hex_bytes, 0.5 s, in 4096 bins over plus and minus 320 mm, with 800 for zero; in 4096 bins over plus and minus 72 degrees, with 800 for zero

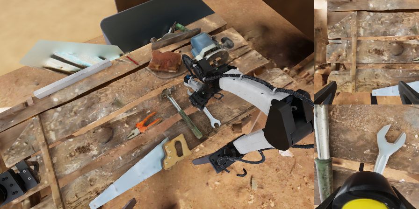R 201 711 319, -6 100 5, 74 1 67, 68. L -373 464 -9, -24 86 44, 87 0 49, 94. Camera 784, 0 92 38, 100 0 0

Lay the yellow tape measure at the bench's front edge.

5B6B0380E7D27EE9148D8800800800800800800000
